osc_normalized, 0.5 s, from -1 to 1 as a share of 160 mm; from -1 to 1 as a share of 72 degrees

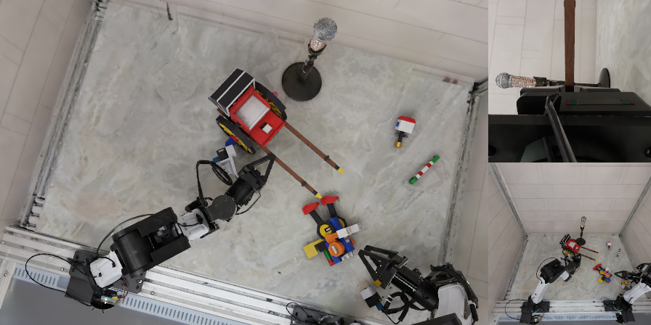R 223 -345 80, 37 82 -44, 29 -55 -79, 43. L 394 -46 115, 88 -47 1, -2 -5 -100, 10. Camera 236 -15 1139, 13 3 -99, 24 -97 0

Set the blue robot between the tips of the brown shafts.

[-0.002, -0.001, 0.001, 0.002, 0.001, 0.000, 0.04, 0.000, 0.000, 0.000, 0.000, 0.000, 0.000, 1.00]
